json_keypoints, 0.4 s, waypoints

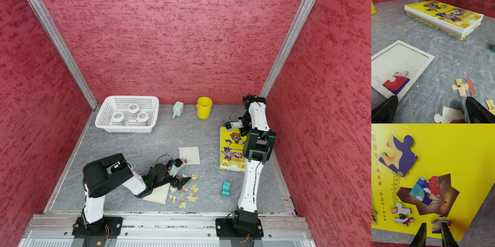R 465 -399 63, -3 0 -100, 100 6 -3, 19. L 248 -63 19, 48 -77 -41, -83 -55 5, 93. Camera -118 -66 866, 63 0 -78, 1 -100 1
{"right": {"points": [468.5, -399.4, 183.2, 445.7, -400.1, 63.8, 484.2, -397.7, 62.6]}, "left": {"points": [189.5, 29.3, 68.6, 200.4, -94.5, 22.4, 294.6, -32.4, 16.2]}}

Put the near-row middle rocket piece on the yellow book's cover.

{"right": {"points": [455.1, -381.9, 172.3, 427.2, -381.8, 54.1, 464.4, -379.7, 51.2]}, "left": {"points": [189.1, 30.0, 64.0, 198.6, -92.6, 14.3, 292.7, -30.2, 7.2]}}
